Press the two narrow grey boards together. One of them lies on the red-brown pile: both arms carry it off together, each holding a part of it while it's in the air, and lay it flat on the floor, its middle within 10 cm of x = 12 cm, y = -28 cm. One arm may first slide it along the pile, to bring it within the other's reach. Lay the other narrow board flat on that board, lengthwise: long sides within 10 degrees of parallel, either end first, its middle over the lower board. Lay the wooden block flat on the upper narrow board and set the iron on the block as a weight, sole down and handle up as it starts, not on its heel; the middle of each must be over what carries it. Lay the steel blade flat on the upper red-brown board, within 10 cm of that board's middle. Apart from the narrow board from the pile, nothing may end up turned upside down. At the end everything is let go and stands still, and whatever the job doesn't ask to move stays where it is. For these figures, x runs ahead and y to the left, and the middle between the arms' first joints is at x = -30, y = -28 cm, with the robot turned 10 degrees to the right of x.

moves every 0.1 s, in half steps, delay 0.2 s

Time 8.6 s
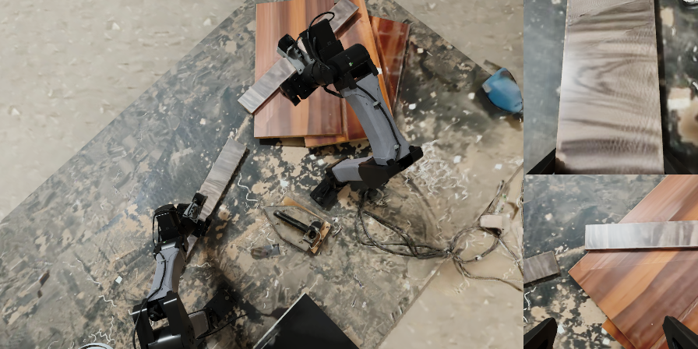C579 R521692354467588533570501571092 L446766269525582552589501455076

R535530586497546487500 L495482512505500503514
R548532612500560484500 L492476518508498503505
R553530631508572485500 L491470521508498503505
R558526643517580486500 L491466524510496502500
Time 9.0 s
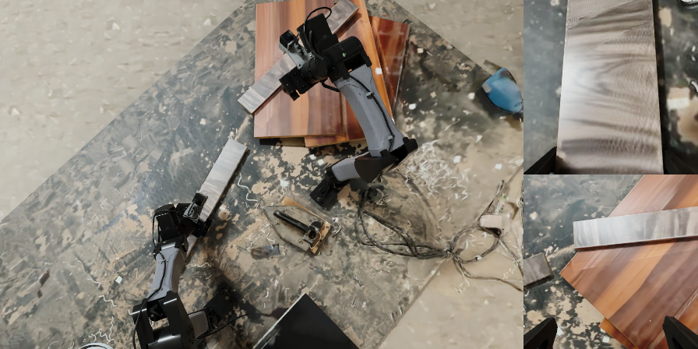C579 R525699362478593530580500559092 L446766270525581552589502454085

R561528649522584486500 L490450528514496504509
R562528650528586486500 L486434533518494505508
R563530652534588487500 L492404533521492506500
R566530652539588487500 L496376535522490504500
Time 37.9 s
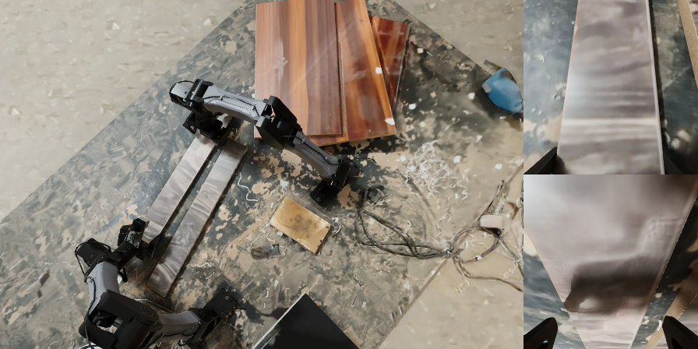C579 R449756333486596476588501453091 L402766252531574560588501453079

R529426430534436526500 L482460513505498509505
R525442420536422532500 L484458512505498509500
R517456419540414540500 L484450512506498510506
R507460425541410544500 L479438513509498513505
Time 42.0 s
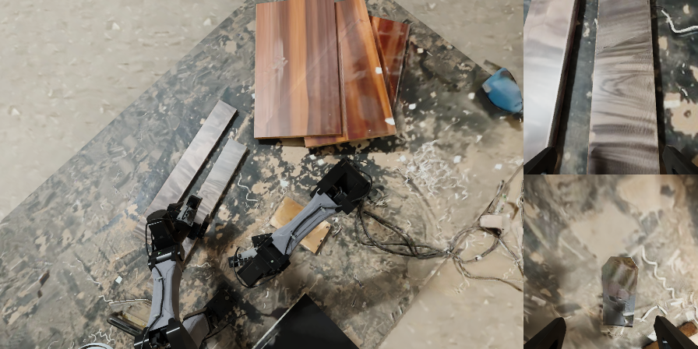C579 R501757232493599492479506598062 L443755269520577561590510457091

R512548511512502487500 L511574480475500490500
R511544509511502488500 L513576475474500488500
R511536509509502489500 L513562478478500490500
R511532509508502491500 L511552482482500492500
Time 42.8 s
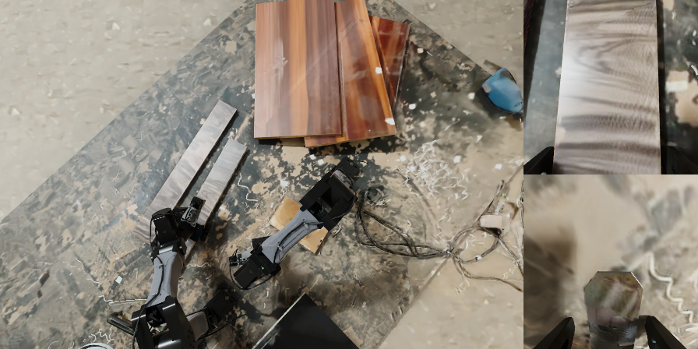C579 R502767234501600500479500598062 L444766266524583551590500457091

R520542517511502488500 L504536483485500495500
R523544520512502487500 L503536479483500493500
R523538520509502489500 L501530480485500495486
R521532518508502491500 L501524483486500496486
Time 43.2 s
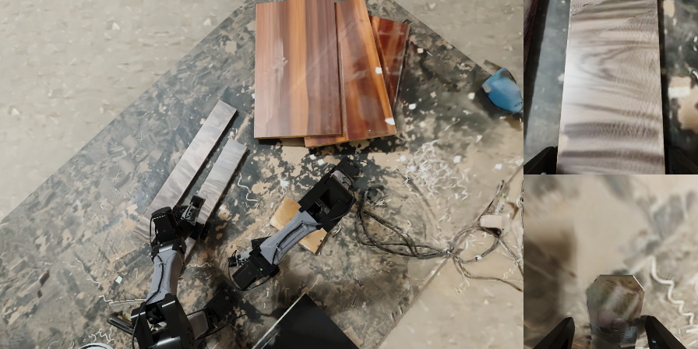C579 R502767233501600501479499598062 L444766267525582551590500456091

R517526517506502492488 L501522483487500498474
R516520515506502495488 L501518483489500496482
R517518514505502493484 L499512487490500498485
R517518514505502493490 L499506487493500498485
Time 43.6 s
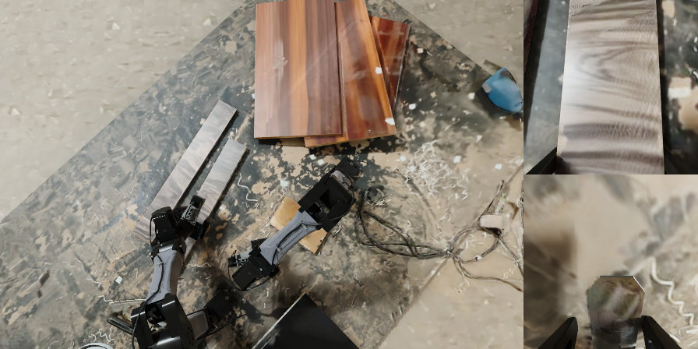C579 R501767233501600501479499598051 L444766267525582552590500456076

R517518514505502493482 L501506489493500498485
R519516513505502493487 L499508487493500498490
R519514513503502495488 L497492500500502500490
R518512511503502495489 L495476512506502500490
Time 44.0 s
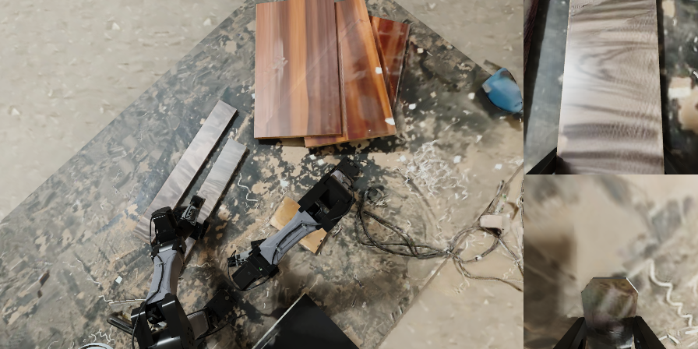C579 R501767233501600501480499598040 L444766267525582552590500456076

R516508510502500496489 L493454525513504502490
R516506510 L492432536520506504490
R511494506499500498490 L488406547525508505490
R507480502496502501490 L484380561529508506490
R503460497494502505490 L479372577531508505490
R499438496492502507490 L476374582528508505490
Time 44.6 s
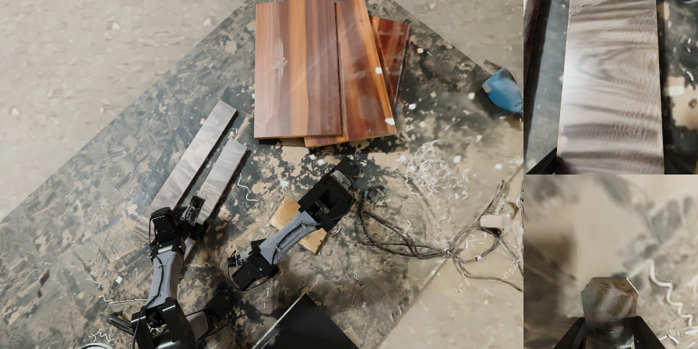C579 R501767233501600501480499598040 L444762268525582552589502455076

R501416510491502508490 L471394589523508502490
R505396527491502508490 L470410593517508501490
R515390566493502504490 L463430607514510498490
R526400600 L462450615510510496490
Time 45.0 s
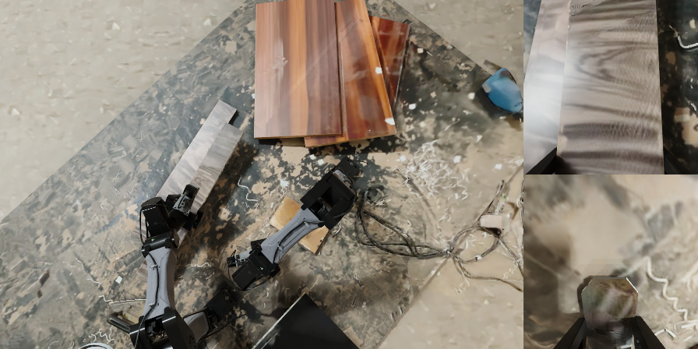C579 R500761234498600498481502598040 L440748279522578559589509455076

R543420635503498495490 L461462614509510495490
R556436653506496489490 L464464611509510495490
R561446659506494489490 L469474599509510495490
R561450659504492489490 L476486588508510493490
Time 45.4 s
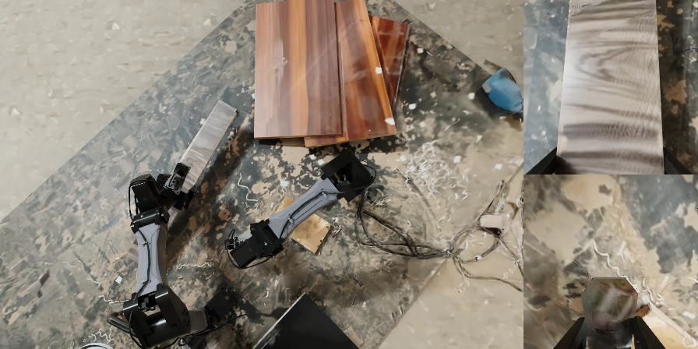C579 R501748255495600496486503599040 L432746297522578558588510454076

R563456657502490490490 L483502565506510492490
R563460655502488490490 L488514550505510490490
R565468650502486490490 L495518534505508490490
R567470646501484489490 L498514528506508492490
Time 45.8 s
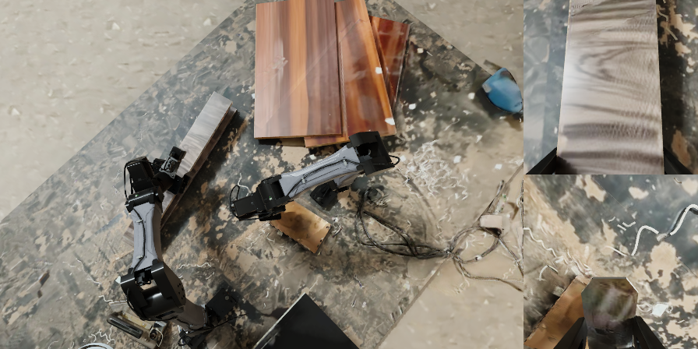C579 R504743279495600499490501600040 L429751304523580556588508453076

R567476643501482489490 L500510524508508493490
R567476641499480487490 L500510521508506493490
R566480636499480487490 L499516514505506493490
R563478633499478490490 L499524508502504493490
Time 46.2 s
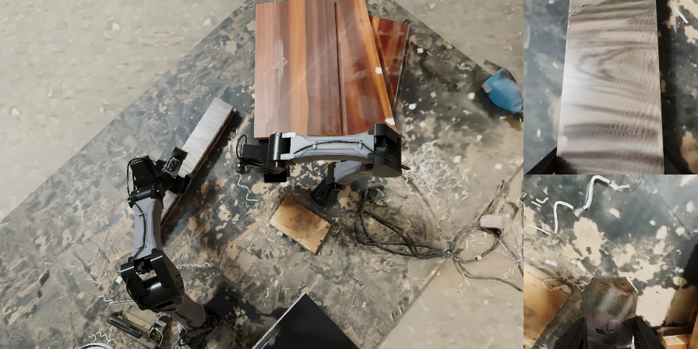C579 R510740306498600500494500600040 L429757304524582551588504452076

R552478633498478491490 L500530503499504493490
R543478635499478493490 L499534496496504493490
R540480635498478491490 L497524500499504496490
R540482635498478491490 L500520500499504496490
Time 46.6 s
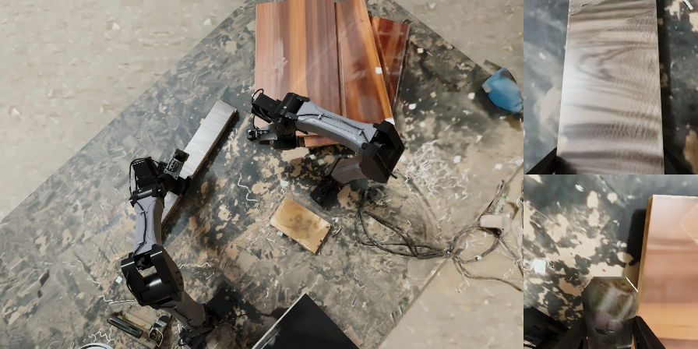C579 R517739332501600499495501600040 L430761303525583549588502452076

R539484636496480493490 L500516500500502494490
R541486632496482493490 L498514501
R539488630496484493490 L498514501
R538490626493486492490 L498512501500502494490
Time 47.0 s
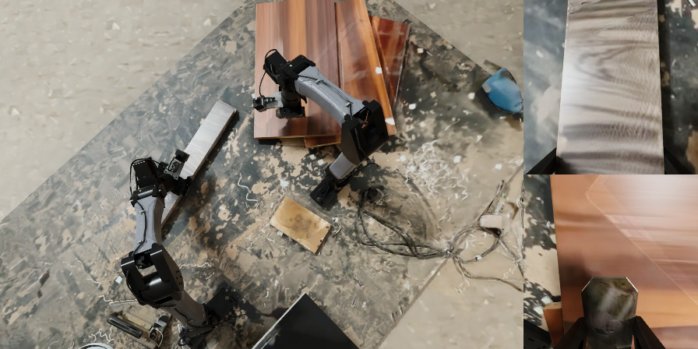C579 R523739358504600500494501600040 L430762303525583549588502452076

R536494617493488492490 L498510501
R536498609491488492490 L498510501
R534500587489490494490 L498510501
R530500574489490494490 L500510503
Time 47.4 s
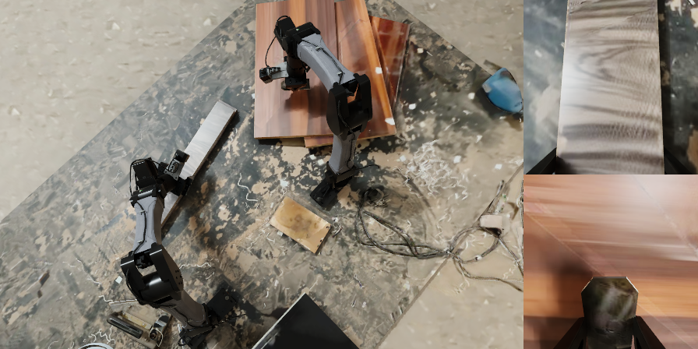C579 R527741383505600501492499600040 L429762303526583549587501451076

R525506544486492493490 L500510503
R520508525486492493490 L501510502
R515514502488494495490 L502510499
R513518494489494496490 L503510497
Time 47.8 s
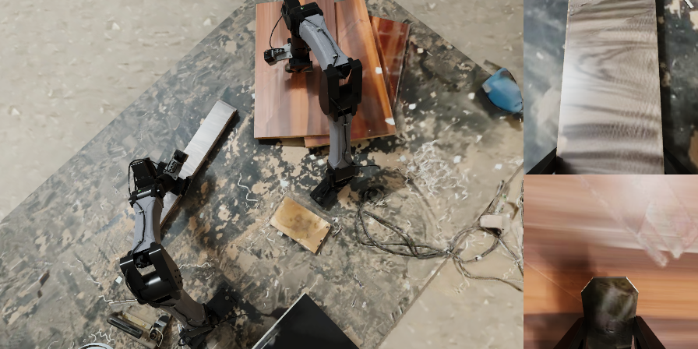C579 R530745398506600500490500600040 L429762303528582550587501451076

R509522486490496498490 L503510497
R507530486492496497490 L503510497
R504540486493498498490 L503510497
R502544487493498498490 L503510497
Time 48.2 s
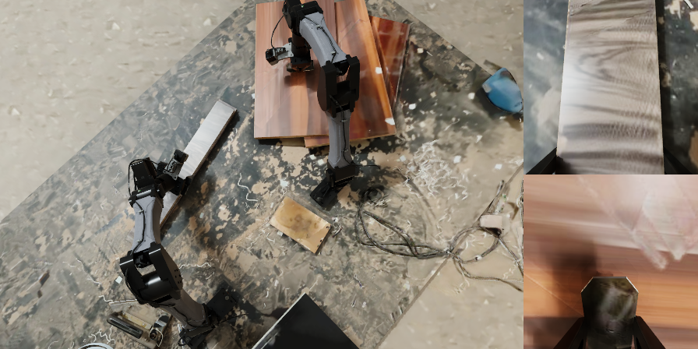C579 R532749398507600497489503599040 L429762303528582550587501451076

R502538493 L503510497
R500532494 L503510497
R500522494 L503510497
R500522494 L503510497
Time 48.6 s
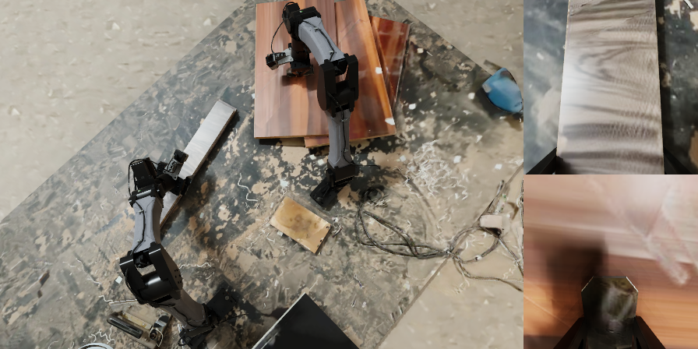C579 R532753398509600497489504599040 L429762303528582550587501451076

R501520492 L503510497
R499518490 L503510497
R499518490 L503510497
R501518492 L503510497
R501518492 L503510497
R501518492 L503510497
R499518490 L503510497
R499498498501498502507 L498492504501500502507
R497476508508500503500 L496476511505500503500
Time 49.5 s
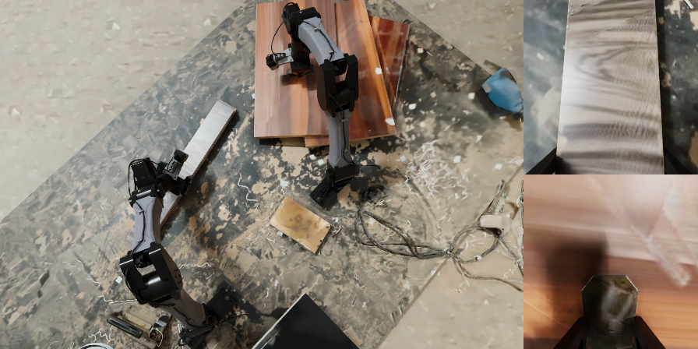C579 R532753398509600497489504599040 L429762303528582550587501451076

R495464512511500504514 L495464515508500503514
R496452517514500504500 L493452519512500505505
R495446518515500505500 L491444521514500507505
R495440512515500505500 L493440517514500507500
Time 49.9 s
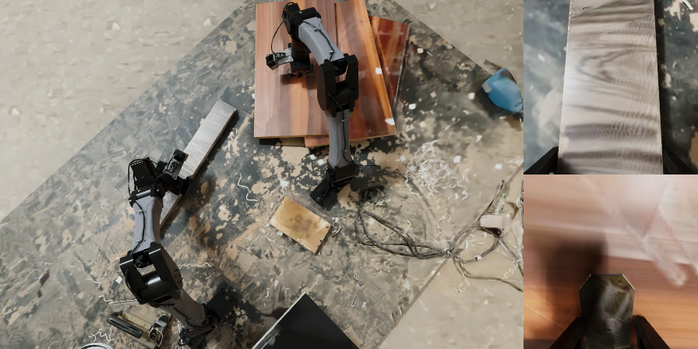C579 R532753399509600499489502599053 L429761304528581551587501451085

R495424512518500508509 L493422517515500508509
R495408512521500509509 L492404518518500508507
R486388502522496510500 L507384508519496510500
R475374493523492512500 L522370494516494510500
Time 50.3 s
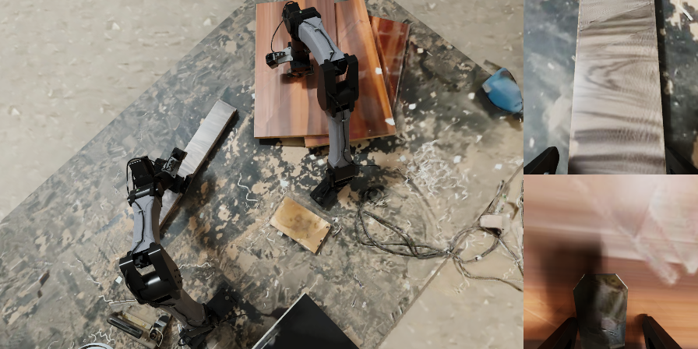C579 R532752400508600500489501599062 L428759306528580553587503450091

R452378460516482515500 L554366471514486509500
R434390430510472518500 L585386445504478505500
R407414387500458521500 L625428421496470501500
R394438354491448524500 L636452416493462501500
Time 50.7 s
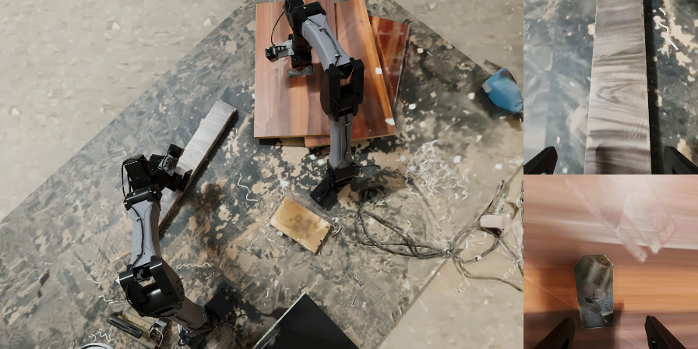C579 R528740400503599511485489598062 L434744304526576559588507453091

R395456340487444525500 L632466411492454499500
R400464340487442527500 L623464416496448501500
R412468338488442529492 L615464419498442501463
R419470337491442532492 L613468417498438501463
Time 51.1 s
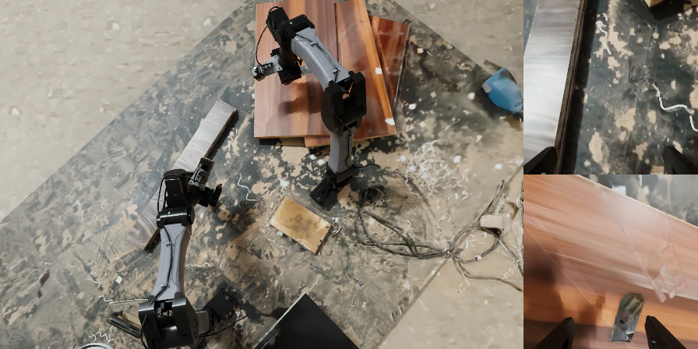C579 R514736377495600503459495591062 L461742289523581555592500462091

R434474332489442533500 L608478414500434500480
R442478330488442535500 L601486409498432501500
R459486329485442534500 L595498402497430503500
R469492325484442533500 L586502398497428505500
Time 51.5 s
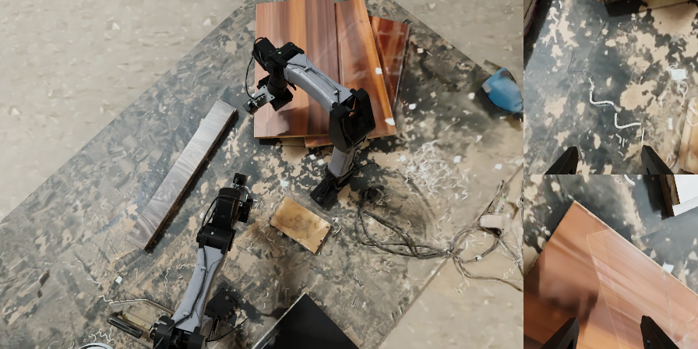C579 R505737351486599493435496576054 L489742276517582554597495478055

R487498323481442533500 L581506398497428508500
R497500323479442531500 L579510405499428511500
R513508327477442531500 L578510413503430513500
R526514329475442529500 L575510413506432516500
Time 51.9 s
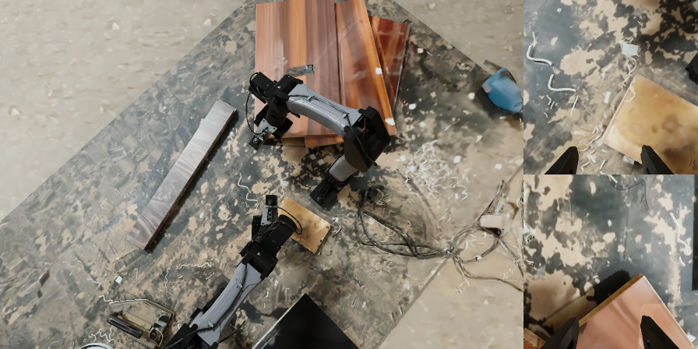C579 R505742324482596479415496553054 L513745259507586550600492499055

R541524340472446522500 L570510415509436516500
R548528352469448519500 L564512418513440518500
R551532373467456510500 L548514427516450521500
R552532389467462505500 L536512434517458522500
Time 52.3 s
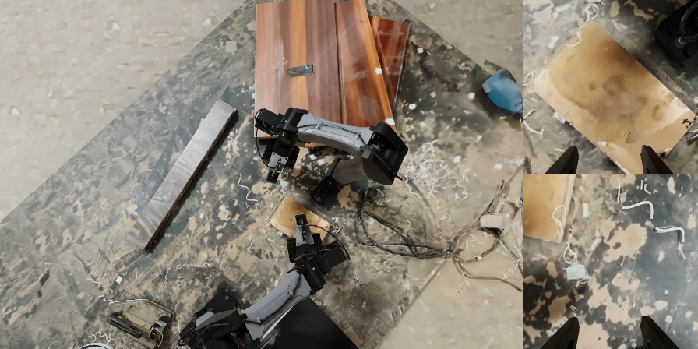C579 R513749300486592463404496527054 L537752245496589546597493522055

R543522412472472501500 L515506453517468522500
R533516429476478500500 L500498466517478522500
R517502453481488503500 L474482485517486522500
R506492468484494503500 L462472499518492521500
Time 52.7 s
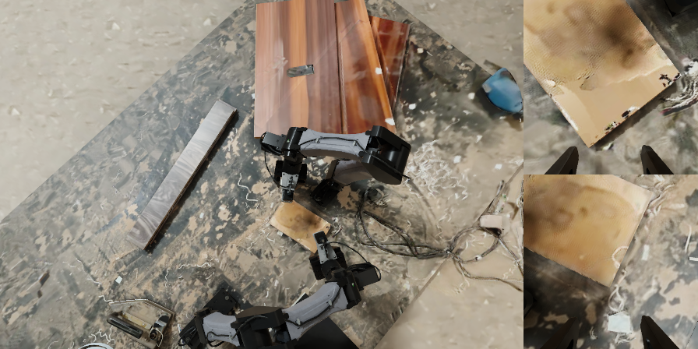C579 R522757287496587452401502511054 L550760234488589543593495537055

R500486476487498503500 L457466506518496521500
R502486477487498503500 L458464507518498521500
R502484477487498503500 L461464507518500521500
R504484478489498502500 L461466507518500521500
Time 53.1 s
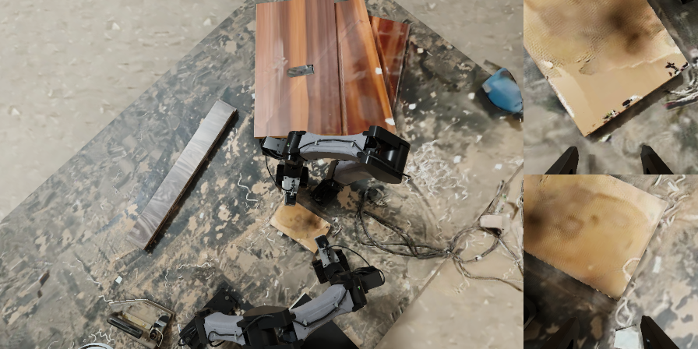C579 R522758286497587450400502509054 L550761233486589543591495540055

R504486480490498501500 L466468506516502518500
R507490486493498501500 L471472507513502515500
R506492492 L477476510511500512500
R509494495 L484480509507500508500
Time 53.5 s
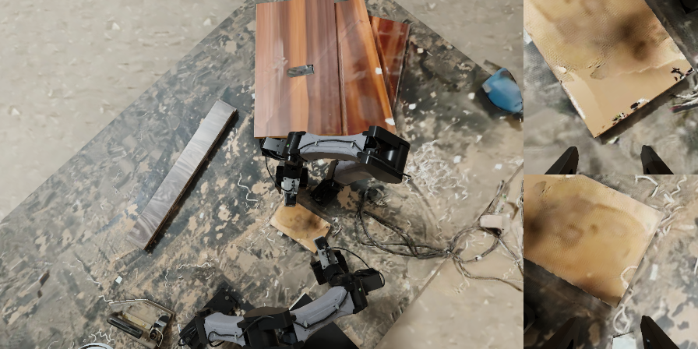C579 R522757283496584446400500508054 L548759233480586546592499540055

R509496498 L492482507
R509498498 L497488503
R507500499 L501490502
R506502500 L504492502
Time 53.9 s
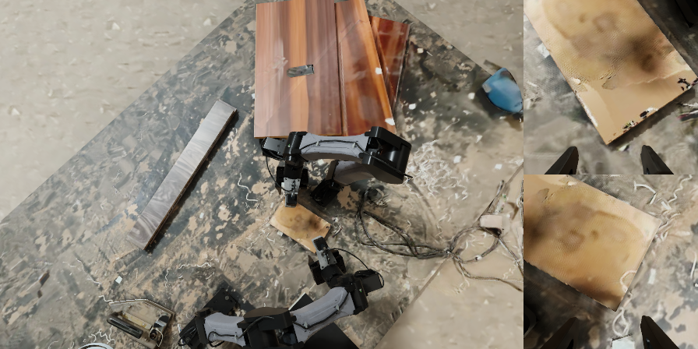C579 R522756283496584445400500508054 L545758234476584549592503540055

R503502500 L504492502
L504492502
L503494500
L503496500
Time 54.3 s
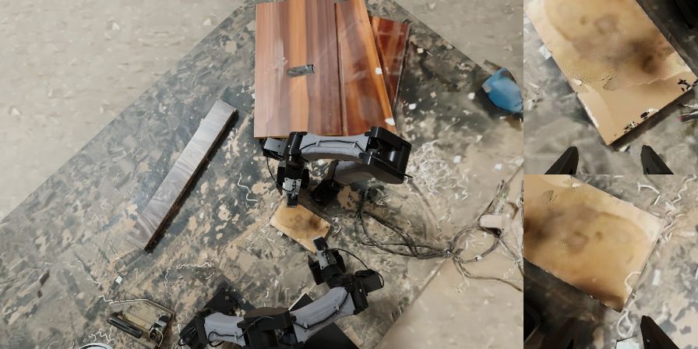C579 R523756283496583445400501508054 L545757234477584549592502540055

hold
hold
hold
hold
